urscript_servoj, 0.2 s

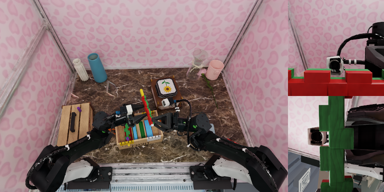R joints 41 64 25 59 -46 94, 155 -11 315, 3 97 24, 17 24 -96, 30. L joints -35 69 26 62 41 2, 210 22 312, 21 -95 24, -93 -27 -24, 35. Camera -136 20 940, 55 1 -83, -1 -100 -2
servoj([0.7169, 1.1257, 0.4357, 1.0260, -0.7980, 1.6352]) # right
rq_move(173) # right
servoj([-0.6094, 1.2010, 0.4570, 1.0769, 0.7186, 0.0266]) # left
rq_move(157) # left

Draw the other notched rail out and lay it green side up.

servoj([0.7156, 1.1150, 0.4293, 1.0324, -0.7939, 1.6411]) # right
rq_move(255) # right
rq_move(155) # left
